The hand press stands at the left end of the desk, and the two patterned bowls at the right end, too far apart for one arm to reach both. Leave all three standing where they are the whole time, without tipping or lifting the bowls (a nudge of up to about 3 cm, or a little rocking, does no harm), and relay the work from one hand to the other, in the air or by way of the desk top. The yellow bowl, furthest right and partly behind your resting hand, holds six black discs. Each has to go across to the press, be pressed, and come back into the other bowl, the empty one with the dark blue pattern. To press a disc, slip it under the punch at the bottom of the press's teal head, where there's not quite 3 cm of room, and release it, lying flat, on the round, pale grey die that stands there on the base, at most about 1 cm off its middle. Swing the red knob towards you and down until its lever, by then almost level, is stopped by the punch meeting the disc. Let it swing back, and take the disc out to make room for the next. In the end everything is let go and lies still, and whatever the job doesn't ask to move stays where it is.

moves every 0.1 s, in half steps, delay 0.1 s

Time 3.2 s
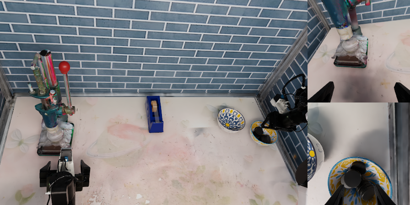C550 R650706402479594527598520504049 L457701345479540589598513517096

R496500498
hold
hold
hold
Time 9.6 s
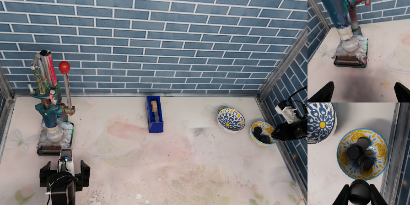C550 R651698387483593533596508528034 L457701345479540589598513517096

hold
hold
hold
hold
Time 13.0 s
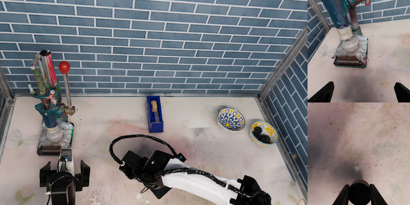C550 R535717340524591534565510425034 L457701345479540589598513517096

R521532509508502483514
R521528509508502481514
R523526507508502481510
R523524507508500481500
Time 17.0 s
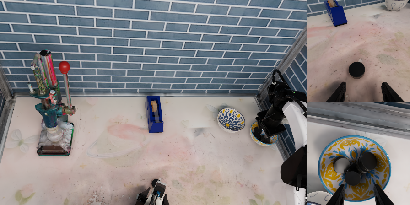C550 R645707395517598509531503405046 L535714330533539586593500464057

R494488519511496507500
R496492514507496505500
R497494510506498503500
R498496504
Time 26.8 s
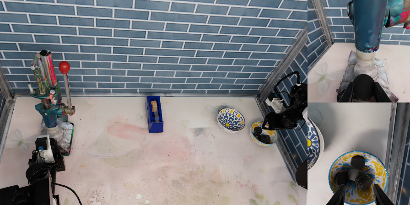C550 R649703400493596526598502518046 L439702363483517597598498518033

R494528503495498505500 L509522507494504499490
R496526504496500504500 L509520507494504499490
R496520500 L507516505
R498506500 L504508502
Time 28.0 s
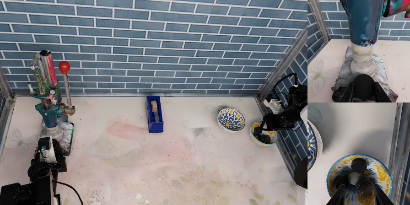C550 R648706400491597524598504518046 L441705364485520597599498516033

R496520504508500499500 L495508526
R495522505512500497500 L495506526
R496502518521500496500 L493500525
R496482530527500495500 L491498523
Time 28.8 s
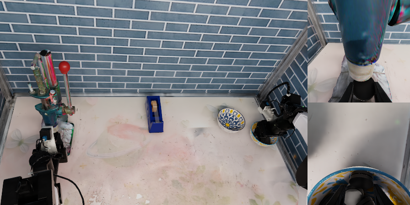C550 R648718402492595529598503519046 L440705372486520597599498514033

R496496514508502497500 L493510509
R497498512506500499500 L491510511
R497500508 L491508509
R497502506 L491504511
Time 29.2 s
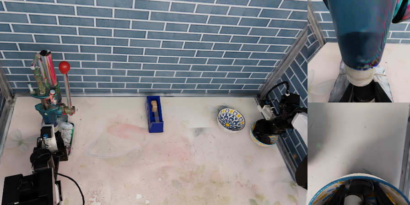C550 R647718404492595531598502519046 L440706374486521597599498514033

R498502504 L492502513
R498502504 L492500513
R498502504 L493500509
R498502504 L494500503
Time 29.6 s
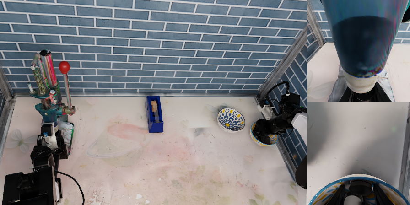C550 R647718404492594532598502519046 L439706376486521597599498515033

L496498504
L496498504
L494498503
L494498503
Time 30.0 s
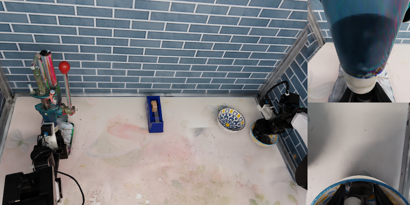C550 R647718404492594532598502519046 L439706376486521597599498515033

L496498504
hold
hold
hold
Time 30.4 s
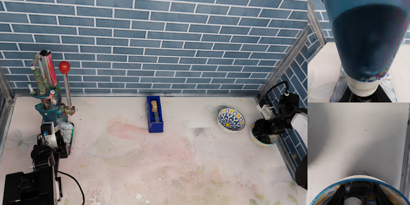C550 R647718404492594533598502519046 L438706376484522596599499516033

hold
hold
R500498498500502500475 L500498500502502500518
R500498498500502500475 L500498500502502500518
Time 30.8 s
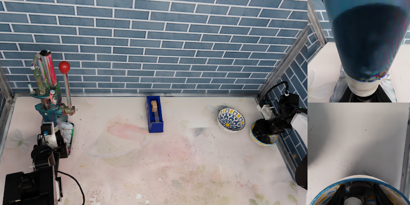C550 R647718404492594533598502519034 L439706376484522596599499516036

R500496498500500498486 L500498500502500500514
R500496498500500498488
R500496498500500498488
R500496498500500498488
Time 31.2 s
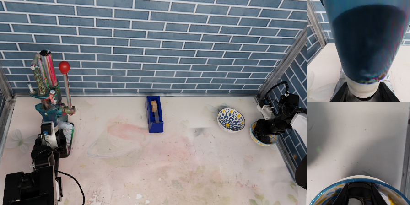C550 R647718404492594533598502518034 L438706377484521597599499516050

R501482492 L504502482
R504466486 L506502464
R504438486 L509500443
R504410486 L512490431
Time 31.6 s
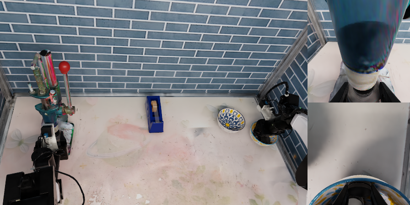C550 R647718404492594532598502518034 L439707373484521597599499517050

R511382471496494498490 L520470412
R519362456492488497490 L522440402
R524380430484482496490 L522380434508504503500
R531412405476478497490 L523338473510504503500
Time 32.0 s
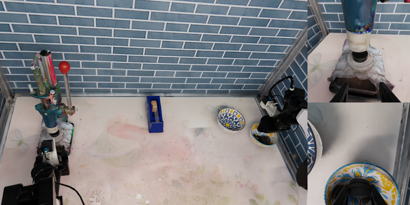C550 R647705401492596528597502522034 L443704359484524596599498517050

R530448401474480499490 L528326503506506503500
R524468414476480499490 L533346510494506499500
R512472447488484499490 L535376512482506496500
R506470468496488498490 L533394508477504493500
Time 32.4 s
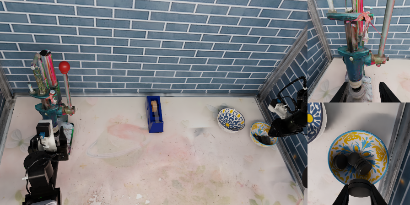C550 R651702389490598515596506529034 L448669362488511599599500512050

R504468482500494498490 L528398505475500493500
R505468489 L528392503476500495500
R507470491 L528388505478500495500
R507470493 L525384507480498496500
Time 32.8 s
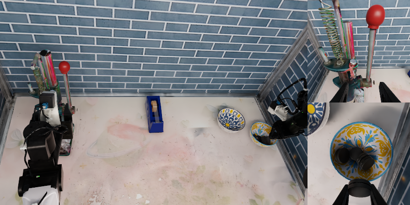C550 R651701387489599513595506531034 L453646367491514599600500509050

R506470497 L517414530480498496500
R508472501506498497490 L508446553480498496500
R506482503 L495504580478496495500
R504494502 L489540591476496495500
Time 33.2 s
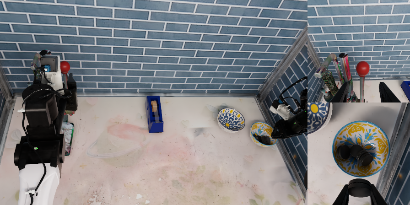C550 R652697386490598515595504532034 L456627377492514599600500508050

R500504502 L490540571480496496500
R500508502 L492516551488496497500
R500510502 L494496517494496499500
R500510502 L496484502
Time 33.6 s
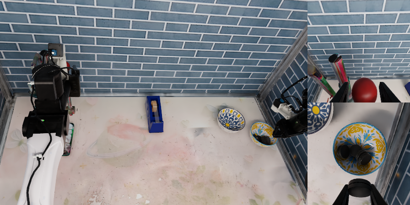C550 R652696386491598516595504532034 L454633389492522597600499508050

R500508502 L497490492
R500508502 L499496492
R500510502 L499496492
R500508502 L499496492
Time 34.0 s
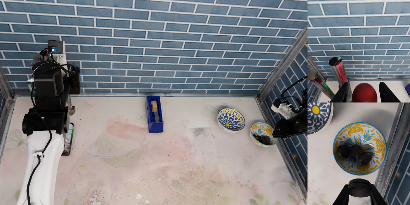C550 R652696386491598516595504532034 L454633389492523597600500509050

R500508502 L499494494
R500508502 L499492494
R500508502 L498490496
R500508502 L500490496
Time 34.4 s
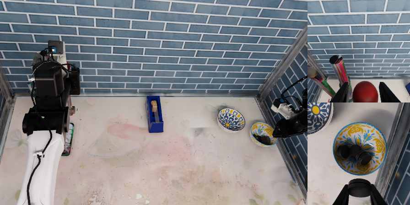C550 R652696386491598516595504532033 L454633388491524597600500510050

R500508500 L500490496
R500508500 L500490496
R500508500 L500492496
R498508498 L500492496
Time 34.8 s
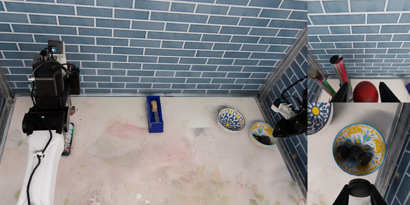C550 R652696387491598516595504532033 L454633388491524597600500510050

R498508498 L500492496
R498504498 L500492496
R498504498 L500492498
R498504498 L500494498
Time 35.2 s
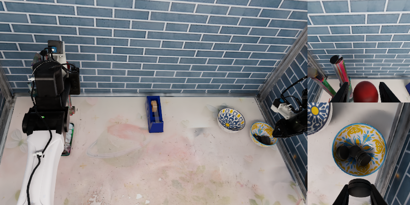C550 R652697387491598516595504532033 L454632388491524597600500510050

R498504498
R498504498
hold
hold
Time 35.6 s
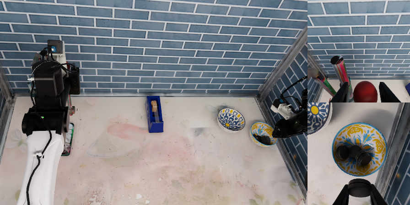C550 R652697387490598516595504532033 L454632388491524597600500510050

hold
hold
L502500500502500500470
L502500500502500500470
L500500500502500500484
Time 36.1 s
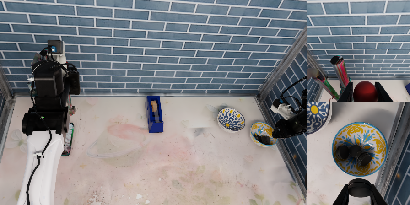C550 R652697387490598516595504532033 L454632388491524597600499509032

L498500500502500500489
L498500500500498500489
L500500500502500500489
L500504480498500500490
L501508458
L506522418490502499490
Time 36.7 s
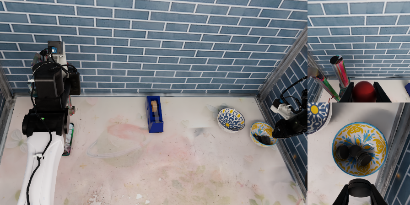C550 R652697387490598516595504532033 L455632386491522597600499509032

L511536387482504498490
L514564365476506497490
L515588357472506497490
L514614361468506496490
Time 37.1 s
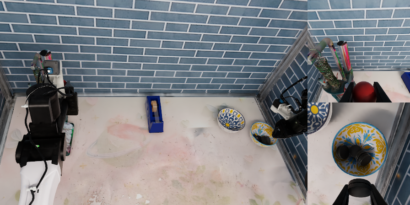C550 R652697387490598516595504532033 L456637366491526596600500509032

L513634369464508496490
L512652383464508496490
L511666391462508494490
L509682402461508493490
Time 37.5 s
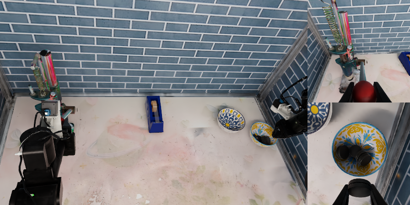C550 R652697387490598516595504532033 L458653347493534594600501507032

L509688410461508493490
L507686426462508494490
L506684432462506494490
L508670434457504493490
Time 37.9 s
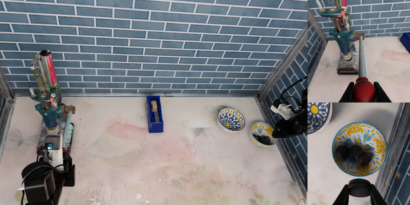C550 R652697387490598515595504532033 L458673338495538592600502504032

L509672427445504491490
L508684416431502490490
L509704404419502490490
L513700407417502488490
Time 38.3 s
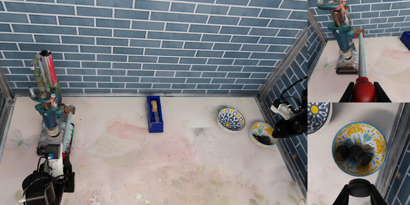C550 R652697387490598515595504532033 L458675337496535594600502504032

L513698407417502488490
L513698407417502488490
L513698407417502488490
L513698407417502488490
L513698407417502488490
L513698407417502488490
L513696407417502488490
L513698407417502488490
L513698407417502488490
L513698407417502488490
L513698407417502488490
L513696407417502488490
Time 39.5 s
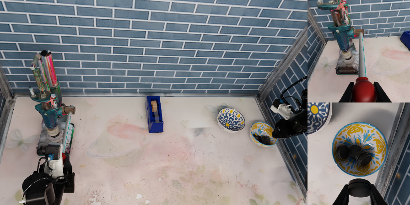C550 R652697387490598515595504532033 L458676337496534594600502504032

L500500500500500500490
hold
L500508498
L500514496
L500516496494500499490
L500518496492500499490
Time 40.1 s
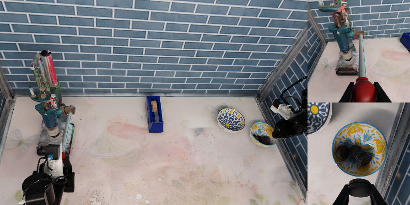C550 R652697387490598515595504532033 L458675337496533594600502504032

L500518496492500499490
L500518496492500499490
L500518496492500499523
L500518496492500499523
L500516496494500499516
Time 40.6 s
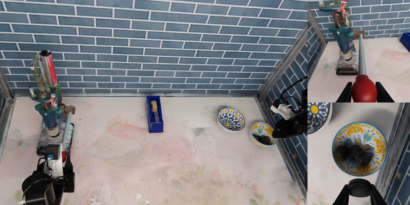C550 R652697387490598515595504532033 L458676337496535594600502504053

L500510500
L500504502
hold
R485498494498506502490
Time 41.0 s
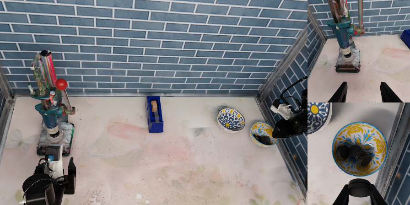C550 R652697387490598515595504532033 L458677337496536593600501504054

R469498490496510502490
R436494480494520501490
R406480477498526502490
R376458473502536500490 L500496502
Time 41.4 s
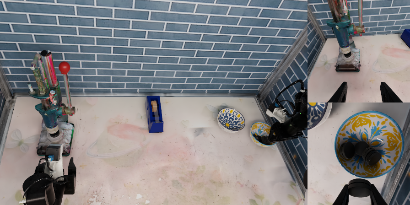C550 R644704381489599505596510526033 L458677337496537593600501504054

R364438476506544499490 L500494502
R361434480508552497490 L500496502
R362444476506556499490
R365460468502560500490
